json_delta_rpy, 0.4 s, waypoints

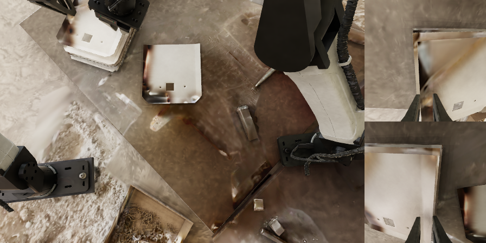R 324 112 77, 12 26 -96, -41 -87 -29, 16. L 389 236 76, -10 -26 -96, -41 -87 28, 17. Camera -10 2 516, 21 -1 -98, -12 -99 -1

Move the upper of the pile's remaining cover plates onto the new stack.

{"right": {"position": {"x": 12.2, "y": 21.4, "z": 7.0}, "rotation": {"roll": 5.9, "pitch": -3.8, "yaw": 0.2}}, "left": {"position": {"x": -20.9, "y": -23.5, "z": -3.1}, "rotation": {"roll": -4.7, "pitch": 4.9, "yaw": -0.9}, "grip": 0.17}}
